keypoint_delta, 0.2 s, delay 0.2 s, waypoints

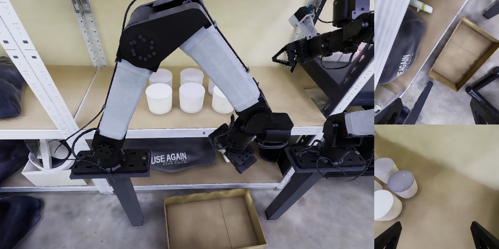R 334 301 620, -47 60 65, 81 1 58, 93. L 141 507 357, -3 97 25, 60 22 -77, 94. Camera 970, 2 72 69, 100 -3 0

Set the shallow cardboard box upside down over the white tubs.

R500499501497501497505500502 L518550463471503473491502497
